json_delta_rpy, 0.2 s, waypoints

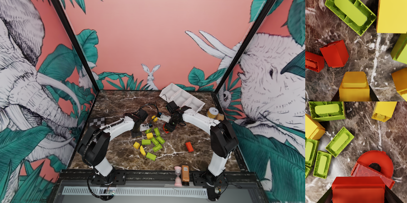R 312 -64 87, 11 25 -96, 88 -47 -2, 62. L 276 166 68, 21 9 -97, -93 -29 -23, 31. Camera -113 53 894, 63 0 -77, 1 -100 1

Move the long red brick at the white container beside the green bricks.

{"right": {"position": {"x": -57.4, "y": -2.1, "z": 5.4}, "rotation": {"roll": 2.1, "pitch": -2.1, "yaw": 12.0}, "grip": 0.23}, "left": {"position": {"x": 36.6, "y": 29.9, "z": 16.5}, "rotation": {"roll": -3.4, "pitch": 0.3, "yaw": -7.0}, "grip": 0.00}}
